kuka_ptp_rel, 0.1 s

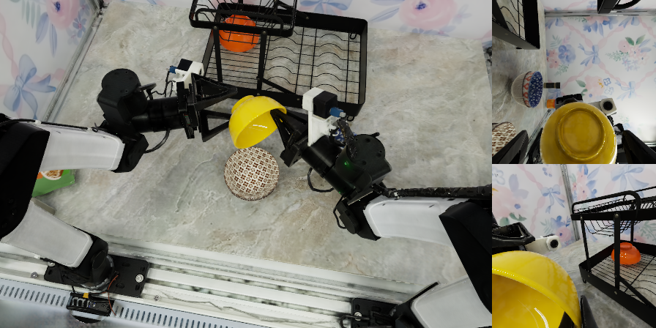R joints 38 95 28 70 -13 10, 316 -8 191, 62 78 3, 77 -61 -18, 5. L joints -12 91 29 61 59 -88, 313 83 198, 31 -95 -1, -2 -1 100, 91. Camera -39 -8 718, 42 7 -91, 16 -99 0

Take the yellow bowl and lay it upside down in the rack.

R: GRIP(0.0)
L: PTP_REL {A1 -0.56, A2 0.25, A3 0.37, A4 -0.26, A5 -0.70, A6 0.22}
L: GRIP(91.8)
